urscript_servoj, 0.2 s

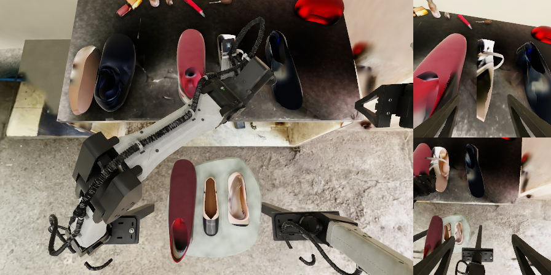R joints -11 78 98 -85 -7 -12, 275 -346 305, 42 4 -91, 4 -100 -2, 93. L joints -50 133 112 -30 -34 -44, 450 -74 121, 76 -4 -65, 5 -99 12, 78. Camera 135 2 638, 23 -1 -97, -2 -100 1
servoj([-0.2002, 1.3696, 1.7066, -1.4869, -0.1165, -0.2112]) # right
rq_move(2) # right
servoj([-0.8649, 2.3249, 1.9526, -0.5217, -0.5899, -0.7633]) # left
rq_move(43) # left

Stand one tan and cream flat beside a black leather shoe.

servoj([-0.8612, 2.3381, 1.9527, -0.5041, -0.5849, -0.7588]) # left
rq_move(46) # left
